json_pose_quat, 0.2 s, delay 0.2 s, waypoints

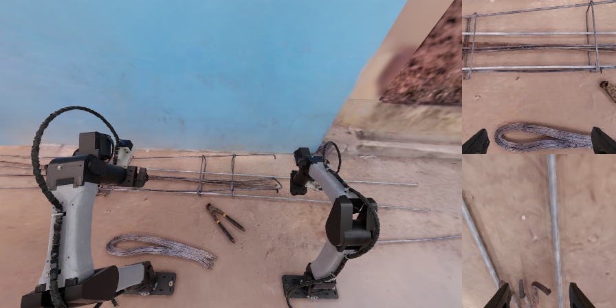R 374 -303 87, 13 -3 -99, -98 17 -13, 56. L 277 351 300, 48 1 -88, -2 -100 -2, 93. Camera -53 12 828, 65 -1 -76, 2 -100 2
{"right": {"position": [0.374, -0.303, 0.087], "rotation": [0.041, -0.643, 0.763, -0.054], "gripper": 0.056}, "left": {"position": [0.277, 0.351, 0.300], "rotation": [0.008, -0.969, 0.013, -0.248], "gripper": 0.093}}

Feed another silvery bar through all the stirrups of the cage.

{"right": {"position": [0.315, -0.352, 0.148], "rotation": [-0.028, -0.687, 0.725, -0.042]}}
